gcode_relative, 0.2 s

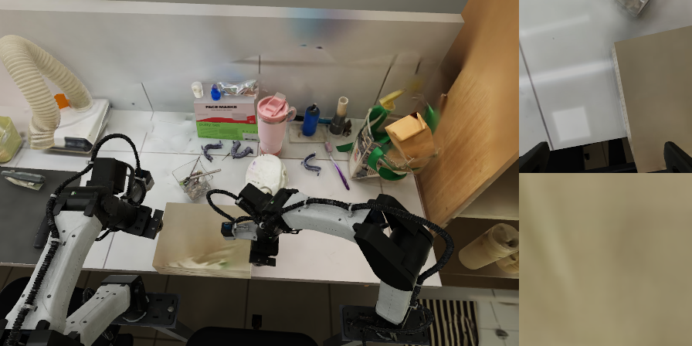R 171 12 40, -7 23 -97, 100 0 -7, 94. L 181 306 145, 27 -6 -96, -19 -98 1, 94. Camera -123 -6 884, 53 3 -85, 6 -100 0

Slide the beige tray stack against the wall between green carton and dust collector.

T1 G91 G1 X0.1 Y23.2 Z-0.7 A-0.1 B-0.1 C0.0 S94.0
T2 G91 G1 X-11.2 Y17.1 Z0.9 A0.3 B0.2 C1.9 S94.0
